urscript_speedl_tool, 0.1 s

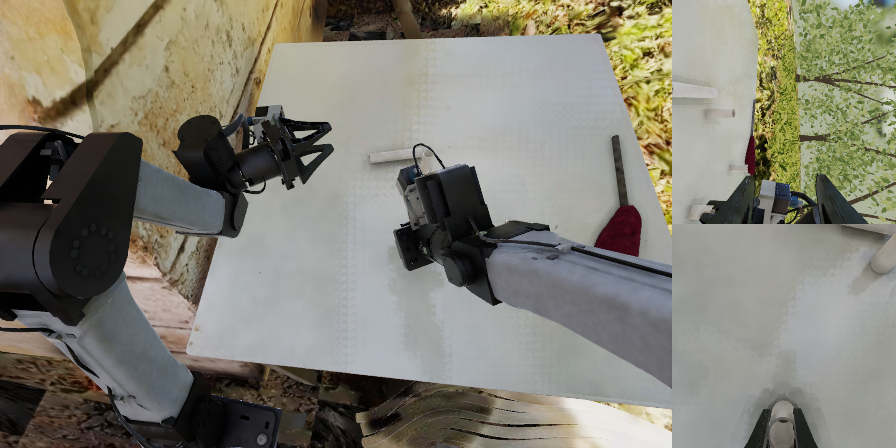R 91 521 270, -19 82 54, 94 0 33, 17. L -51 399 388, 91 1 41, 0 -100 3, 45. Camera 553, -7 87 49, 100 8 0

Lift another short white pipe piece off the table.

speedl(in_tool([0.000, -0.034, 0.002, 0.05, -0.01, -0.09]), a=5) # right
rq_move(226) # right
speedl(in_tool([-0.010, -0.006, 0.018, 0.00, 0.00, 0.00]), a=5) # left
rq_move(132) # left
